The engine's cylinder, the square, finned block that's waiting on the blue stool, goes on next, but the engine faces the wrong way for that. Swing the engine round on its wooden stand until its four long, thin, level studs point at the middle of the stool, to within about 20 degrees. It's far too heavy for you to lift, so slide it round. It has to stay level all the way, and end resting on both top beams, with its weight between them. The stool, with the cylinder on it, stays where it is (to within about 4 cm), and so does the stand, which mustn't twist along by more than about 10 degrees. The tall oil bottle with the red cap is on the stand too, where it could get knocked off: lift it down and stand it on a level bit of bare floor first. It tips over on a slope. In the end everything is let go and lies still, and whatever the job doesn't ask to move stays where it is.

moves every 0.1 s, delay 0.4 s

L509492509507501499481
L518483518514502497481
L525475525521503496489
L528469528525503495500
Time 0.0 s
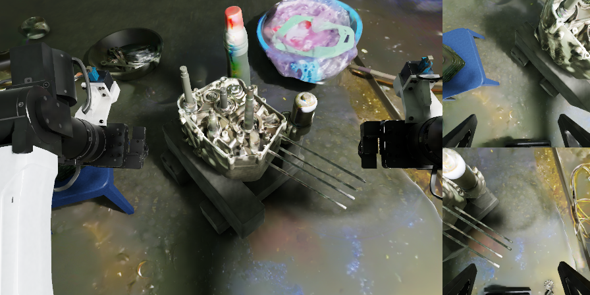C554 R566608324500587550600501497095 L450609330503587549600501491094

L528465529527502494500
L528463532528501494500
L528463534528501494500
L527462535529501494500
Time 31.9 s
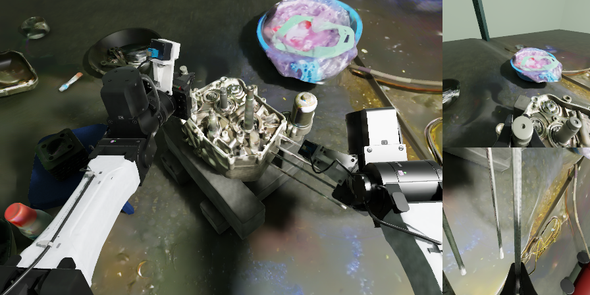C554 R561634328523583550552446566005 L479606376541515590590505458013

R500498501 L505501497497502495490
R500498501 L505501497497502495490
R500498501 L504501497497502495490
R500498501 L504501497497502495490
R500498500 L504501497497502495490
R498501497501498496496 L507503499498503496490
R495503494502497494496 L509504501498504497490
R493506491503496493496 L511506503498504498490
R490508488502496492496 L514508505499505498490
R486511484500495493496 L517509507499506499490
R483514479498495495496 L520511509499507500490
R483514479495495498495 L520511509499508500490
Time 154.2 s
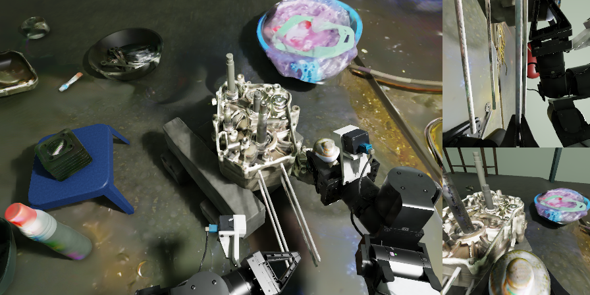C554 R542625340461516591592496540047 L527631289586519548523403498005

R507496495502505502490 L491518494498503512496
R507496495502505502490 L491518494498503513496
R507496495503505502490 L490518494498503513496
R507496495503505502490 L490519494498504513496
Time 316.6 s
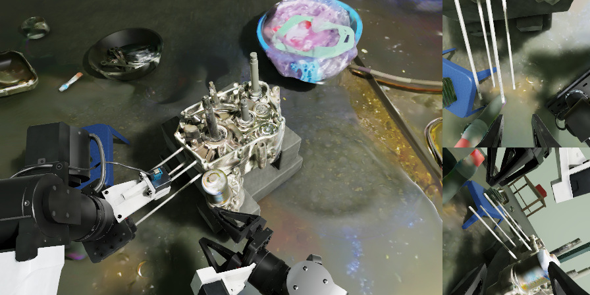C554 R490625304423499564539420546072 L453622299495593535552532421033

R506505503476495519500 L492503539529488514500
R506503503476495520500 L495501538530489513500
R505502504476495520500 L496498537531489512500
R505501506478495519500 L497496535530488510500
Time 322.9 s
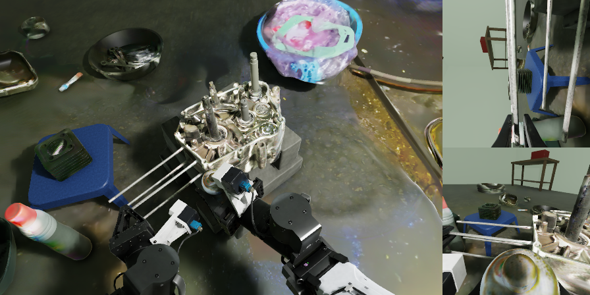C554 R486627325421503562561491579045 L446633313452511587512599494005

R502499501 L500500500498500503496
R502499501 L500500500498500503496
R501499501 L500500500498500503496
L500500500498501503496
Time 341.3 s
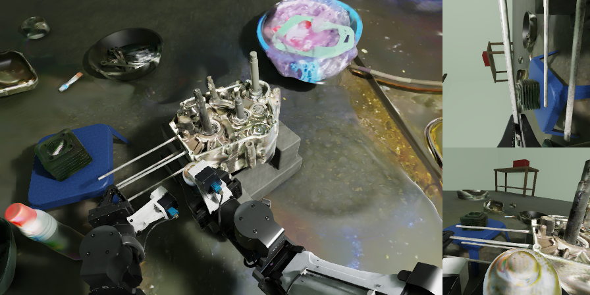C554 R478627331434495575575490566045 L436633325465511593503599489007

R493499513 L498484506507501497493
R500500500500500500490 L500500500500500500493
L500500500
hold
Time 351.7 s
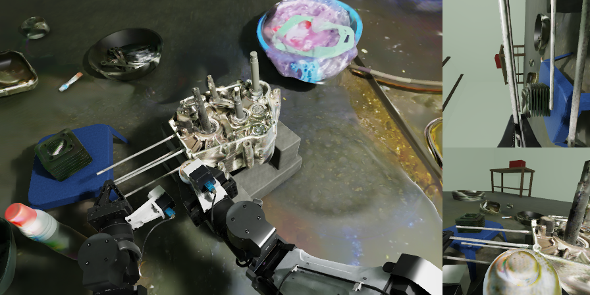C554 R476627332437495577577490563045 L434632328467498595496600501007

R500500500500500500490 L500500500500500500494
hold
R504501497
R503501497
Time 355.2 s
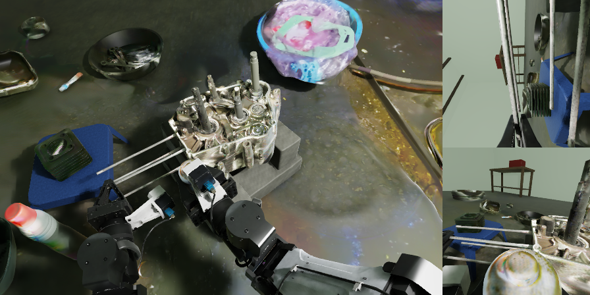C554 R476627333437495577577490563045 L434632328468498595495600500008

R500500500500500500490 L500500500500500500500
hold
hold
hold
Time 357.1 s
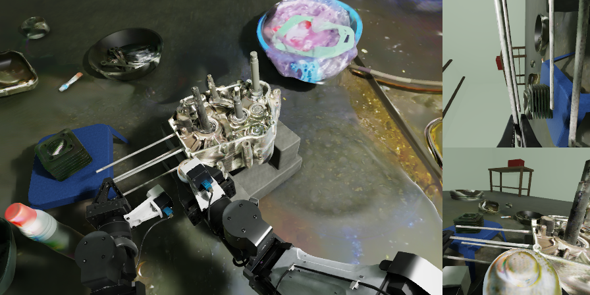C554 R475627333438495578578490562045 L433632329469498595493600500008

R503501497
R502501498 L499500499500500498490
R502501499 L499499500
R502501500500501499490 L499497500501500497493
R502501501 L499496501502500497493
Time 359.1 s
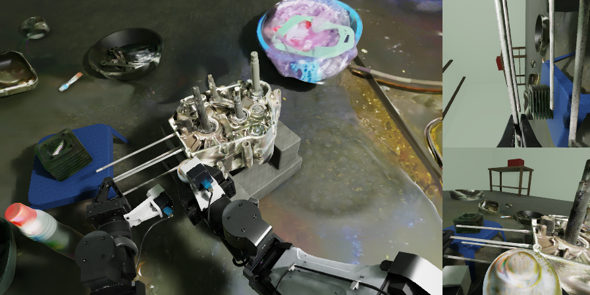C554 R475627333438496578578491562045 L433632330469497595493600501008

L502499497499500498507
L501500499498500495500
L500499501498501493500
L500497502499501490500
L500495501500501490500
L500494501499501489500
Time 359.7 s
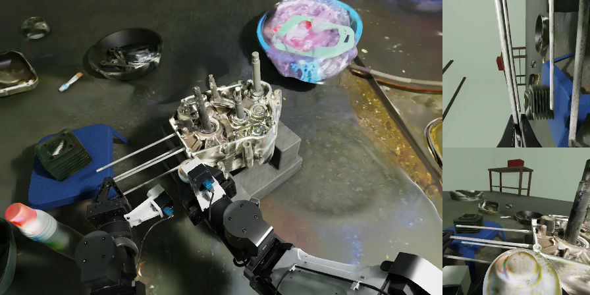C554 R476627333438495578578491562045 L434632330470498595492600500008

L501494501499501489500
L501494501499501488500
L501494501500501489500
L501493501502501489500
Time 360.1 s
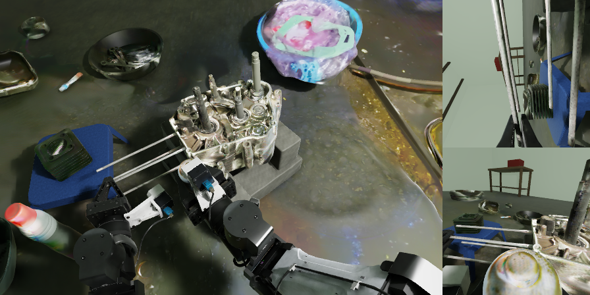C554 R476627333438495578578491562045 L434632330470501595492600496009

L501493501503501490500
L501493501503501490500
L501493501504500490500
L500493501504500490500
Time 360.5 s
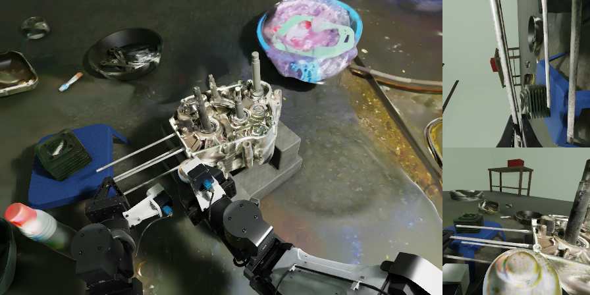C554 R476627333438495578578491562045 L434632330470505595494600492009

L501493501504500490500
L501493501504500490500
L501493501504500490500
L501493501504500490500
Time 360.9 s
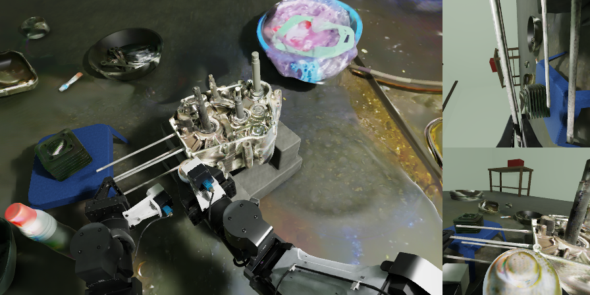C554 R476627333438495578578491562045 L434632330470506595494600492009

L501493501504500490500
L501493501504500490500
L501493501504500490500
R498500502 L501492501504500491500
R497500503 L501492501505501491500
R497500504 L501491501505501491500
R496500505499501499490 L501491501505501491500
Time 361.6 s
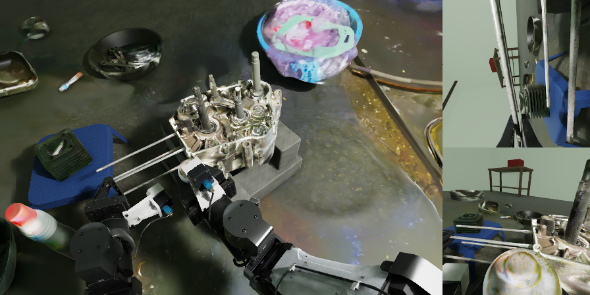C554 R476627333438495578578491562045 L434632330470506595494599492009

R496500506 L501490501505501491500
R495500508 L502489501506501492500
R495499509 L502488501506501492500
R494499510 L502487501507501493500
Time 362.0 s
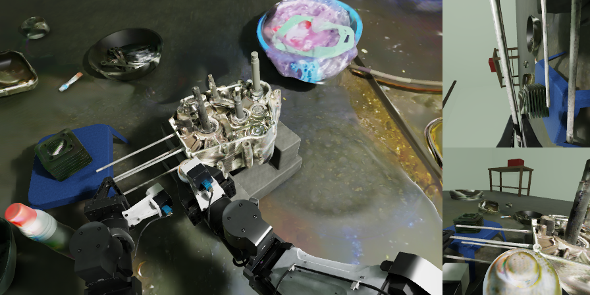C554 R475627333438496578578490562045 L433633330470507595495600491009

R493499511 L502487502507501494500
R492499513499502499490 L502486502507501495500
R492499513 L501486503507502495500
R492499513 L501486503507502495500
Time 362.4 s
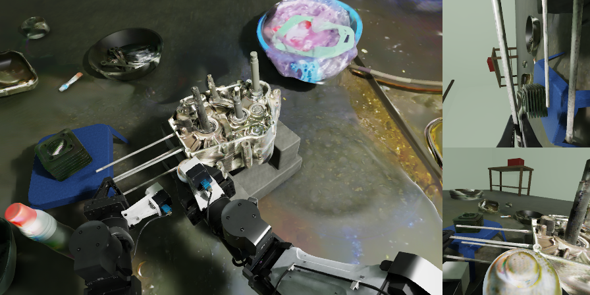C554 R475627333438496578578490562045 L433633330469508595497600491008

R491499513 L501486504507502496500
R491499513 L501486503506502496500
R491499513 L501486503506502497500
R492499513499502499490 L501486503506502497500
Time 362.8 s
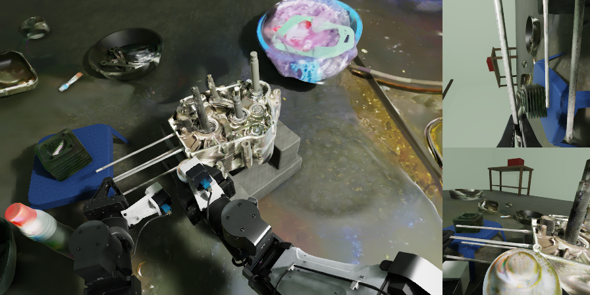C554 R475627333438496579579490561045 L433633330470508595499600491008

R500500500500500500490 L500500500500500500500
hold
hold
hold
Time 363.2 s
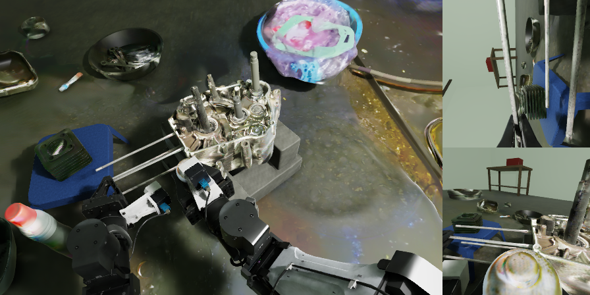C554 R475627334439496579579490561045 L433633330471508595499600491008

R499500501 L500498500
R499501502 L500497501502500499500
R498500503 L500496501
R497500504 L500495501503500499500
R497500505500501500490 L500493501503500498500
R496500506 L499492502504500498500
R495500507 L499491502505501498500
R495500508 L499490502505501498500
R494500509 L498488503506500497500
R493500510 L498487503507500497500
R493500510500502500490 L497487504507500498500
R493500510 L498487503506500498500
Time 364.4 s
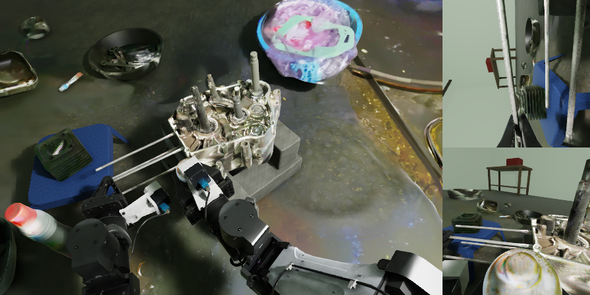C554 R475627334439496579579490561045 L433633330471508595499600491008

R494500510 L498487503506500498500
R493500510 L498487503506500498500
R493500510 L498487503506501498500
R493500510 L498487504506501498500
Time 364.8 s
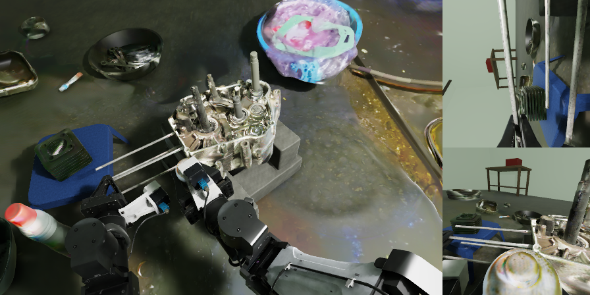C554 R474627334440496580580490560045 L432633331472508596500600492008

R493500510499501500490 L498487503506501499500
R493500510 L498487504506500499500
R493500510 L498487504506500499500
R493500510 L498487504506500499500
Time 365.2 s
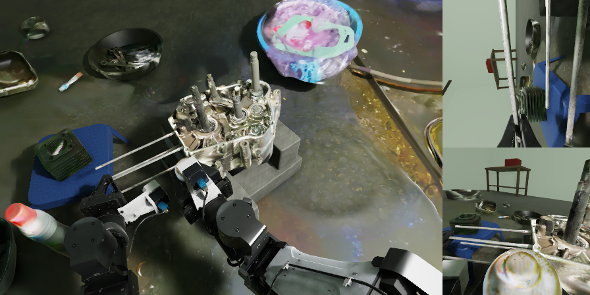C554 R474627334440496580580490559045 L432633331472508596500600492008

R493500510499501500490 L498487503506501499500
R493500510 L498487503506501499500
R493500510 L498487503506501499500
R493500510 L498487503506500499500
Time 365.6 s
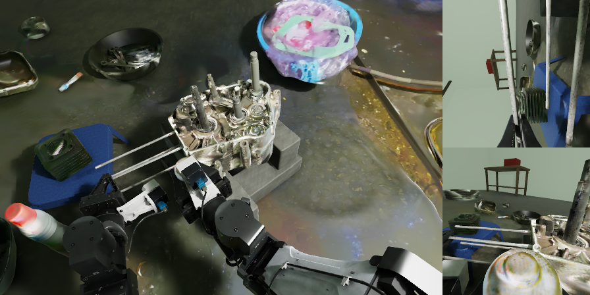C554 R474627334441496581581490558045 L432633332473508596500600492008

R493500510500501500490 L498487504506500499500
R493500510 L498487504506500499500
R493500511 L497487504505501499500
R493500510 L498487503505501499500
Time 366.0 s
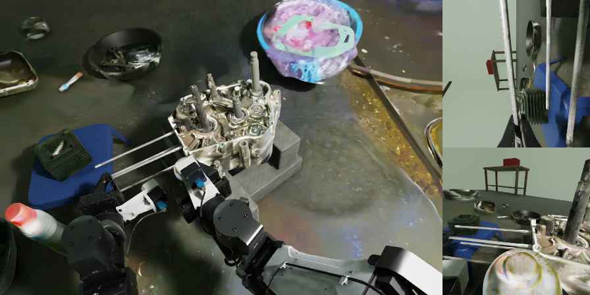C554 R474627334442496581581490558045 L432633333474507596500600492007

R493500510 L498487503505501499500
R493500510500501500490 L498487503506500499500
R493500511 L497487503506500500500
R493500511 L497487504506500500500
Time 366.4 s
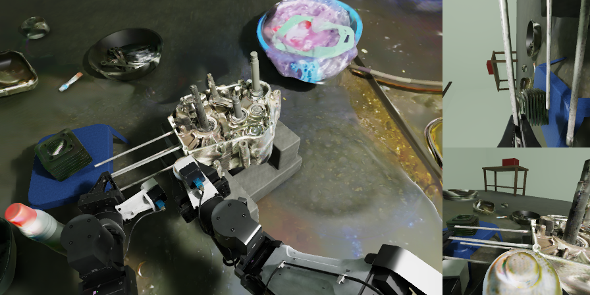C554 R473627335442496582581490557045 L431633333475507596500600492007

R493500511 L497486504506500500500
R493500511 L498486503506500499500
R493500510 L498487503505500499500
R493500511 L497487503505500499500
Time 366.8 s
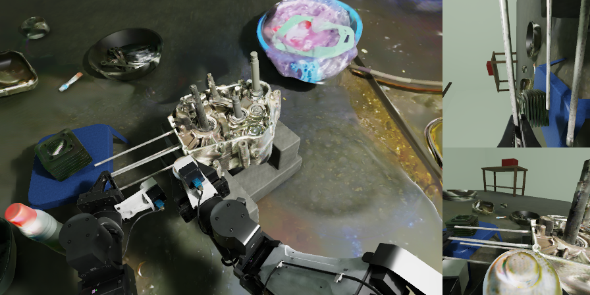C554 R473627335443495582582490556045 L431633334475507597500600493007

R493500511499500500490 L497486504505501499500
R492500511 L497486504505501500500
R492500511 L497486504506501500500
R493500511499500500490 L498486503506500500500
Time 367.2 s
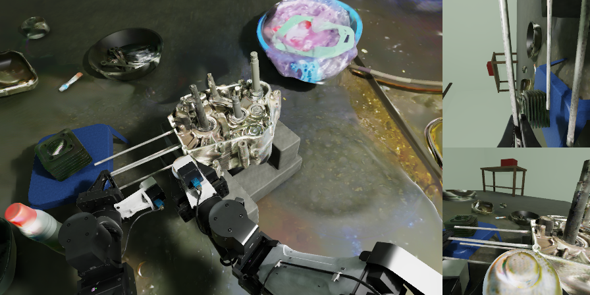C554 R473627335443495582582490556045 L431633334475507597500600493008

R493500511 L497486504506500500500
R493500511 L497486503506500500500
R493500511 L497486503506500500500
R493500511500500500490 L497486503506500500500
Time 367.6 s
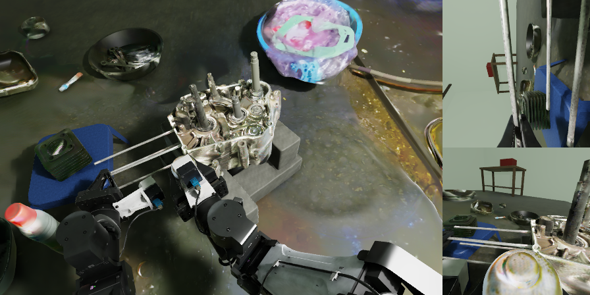C554 R473627335444495583583490555045 L430633335477507597500600493007

R493500511 L497486503506500500500
R493499511 L497486503505500500500
R493500511 L497486503505500500500
R493499511500500500490 L497486504505500500500
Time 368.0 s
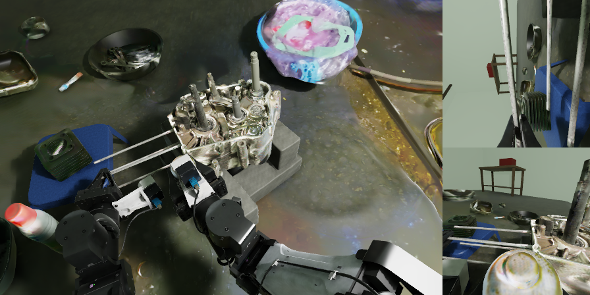C554 R472627336445495583583490555045 L430633336477507597500600493007

R493499511 L497486503505500500500
R493499511 L497486503506500500500
R493499511 L498486502506500500500
R493500511 L498486502506499500500
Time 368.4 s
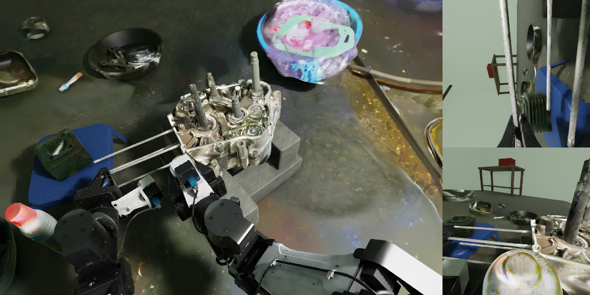C554 R472627336445495584583490554045 L430633336478507597500600493007

R494500510 L498486501505499500500
R494499510 L498486501505499500500
R494500510 L499487501505499500500
R494500510 L499488501505499500500
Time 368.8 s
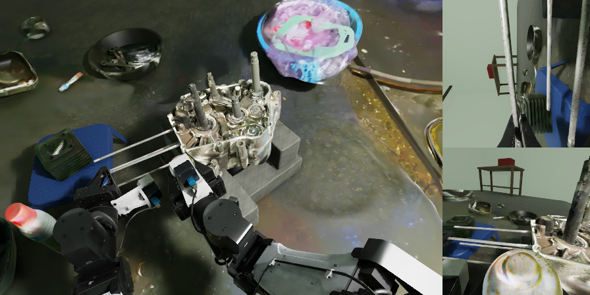C554 R472627336446495584584490554045 L430633337478507597500600493007

R494500510 L498487501505499500500
R494500510 L499487500505499500500
R494499510 L499487500505499500500
R494499510 L499489501504499500500
R494500510 L499490501504499500500
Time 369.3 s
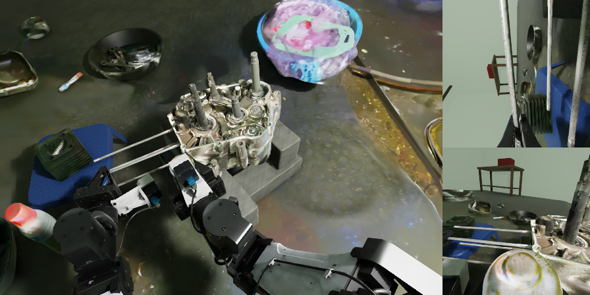C554 R472627336446495584584490554045 L429633337478507597500600493007

R494499510 L499490501504499500500
R494499510 L498489500504499500500
R494500510 L498489500504499500500
R494500510 L499489501504499500500
R494499510 L499490501504499500500
R494499510 L499490501504499500500
R494499510 L498490501504499500500
R494499510 L498489500504499500500
R494499510 L499489501504500500500
R494499510 L498489501504500500500
R494499510500500500490 L498490502503500500500
R493499511 L498489503504501500500
R493499511 L498488503504501500500
R493499511 L498487504505501501500
R493499511 L498487503504501501500
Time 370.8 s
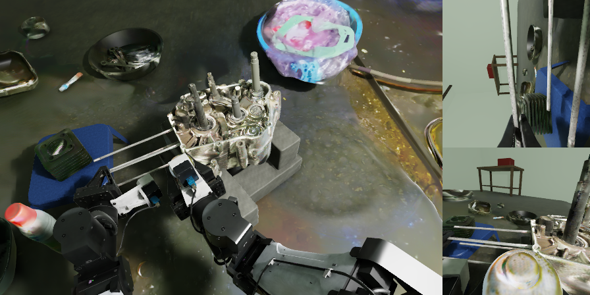C554 R472627336446495584584490553045 L429633337479507597501600493007

R493500511500500500490 L498489503504501501500
R493499511 L498490503503501501500
R493499511 L498490504503501501500
R493499511500501500490 L498490504503501501500
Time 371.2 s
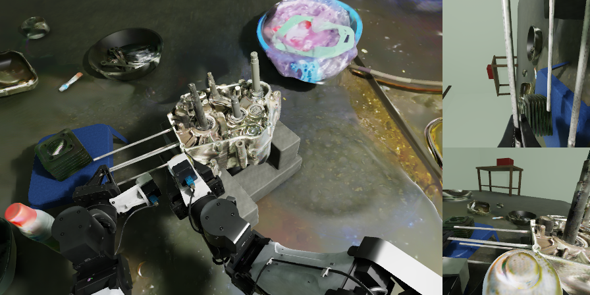C554 R471627337447495585585490553045 L429633338479507598501600494007

R493499511 L498490504503501502500
R494499511 L499490503503501502500
R493499511 L499490503503501502500
R493499511 L499490503503501502500
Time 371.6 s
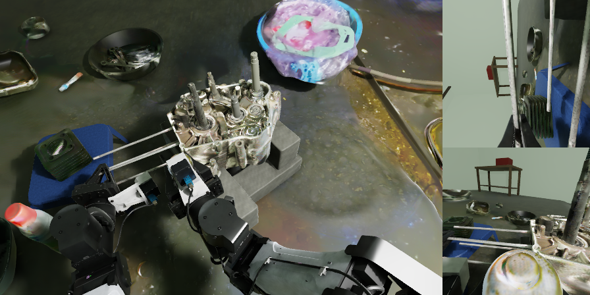C554 R471627337448495585585490552045 L428633339481507598502600494007

R493499512 L498490504503501502500
R493499512500501500490 L498490504503501502500
R493499512 L498490504503501502500
R493499511 L499490503503501502500
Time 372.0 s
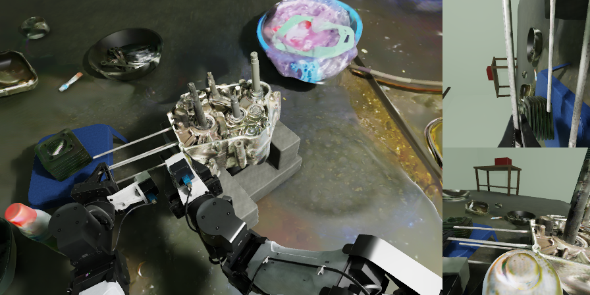C554 R471627337448495586585490551045 L428633339481507598502600494007

R493499512 L498490503503501502500
R493499512 L499490503503501502500
R493499512 L498490503503501502500
R493499512500500500490 L498490504503501502500
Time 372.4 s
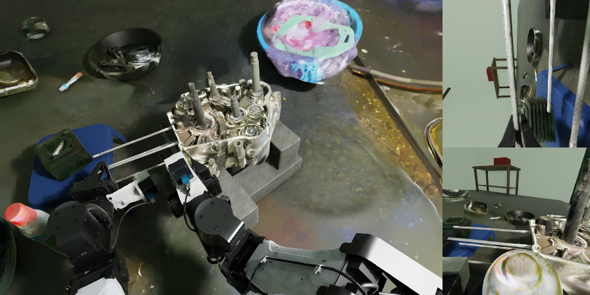C554 R470627338449495586586490550045 L428633340482507598501600493007

R493499512 L498490504503501502500
R493499512 L498490503503501502500
R493499512500500501490 L498490503503501502500
R493499512 L498490504503501502500
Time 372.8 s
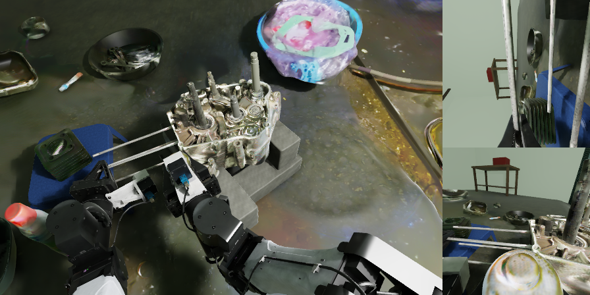C554 R470627338450496587587490549045 L427633341483507598501600493007

R493499512 L498489504503501502500
R493499512 L498489503503501502500
R493499512501500501490 L498489503503501502500
R493499512 L498489503503501502500
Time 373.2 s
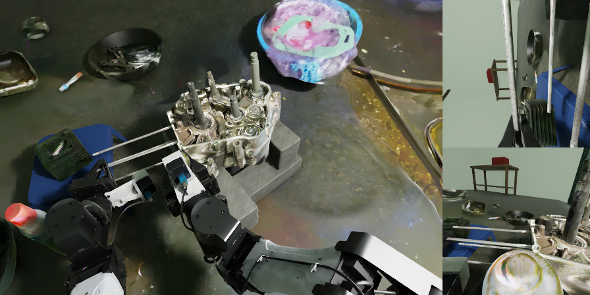C554 R470627338451496587587490549045 L427633342484507599501600493007

R492499512 L498489504503501502500
R492499512 L498489504503501502500
R492499512 L498489504504501502500
R493499512 L498489503504501502500
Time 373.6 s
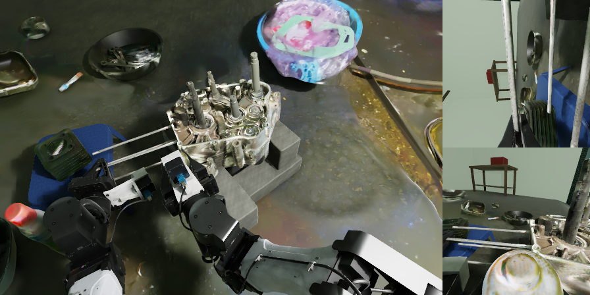C554 R469627339452495588588490547045 L427633342485507599501600493007

R493499512500499500490 L499489503504501502500
R492499512 L499489503503501502500
R492499513 L498489504503500502500
R492499513 L498489504503501502500
